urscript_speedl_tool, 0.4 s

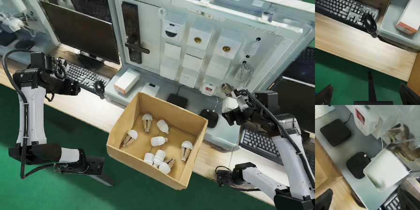R 350 698 390, -25 75 61, 90 -5 43, 92. L -398 669 478, 3 89 46, 100 0 -7, 92. Camera 982, 1 86 51, 100 -1 0

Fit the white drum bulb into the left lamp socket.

speedl(in_tool([0.089, -0.254, 0.043, 0.57, -0.28, -1.05]), a=5) # right
rq_move(0) # right
speedl(in_tool([0.000, 0.000, 0.000, 0.00, 0.00, 0.00]), a=5) # left
rq_move(0) # left
